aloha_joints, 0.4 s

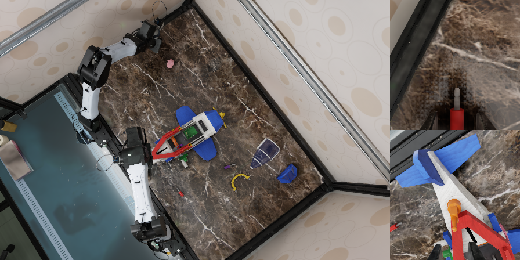R joints 68 106 102 -84 0 -83, 134 13 189, -1 1 -100, 51 86 1, 25. L joints 19 127 84 -15 -3 -4, 494 489 19, 47 22 -85, 41 -91 -1, 36. Camera 262 -157 1346, 9 12 -99, 81 -59 0
[0.337, 2.210, 1.461, -0.263, -0.046, -0.070, 0.40, 1.181, 1.852, 1.783, -1.474, -0.004, -1.453, 0.27]

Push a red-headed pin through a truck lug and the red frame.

[0.336, 2.205, 1.437, -0.255, -0.046, -0.074, 0.40, 1.181, 1.852, 1.783, -1.474, -0.004, -1.453, 0.28]
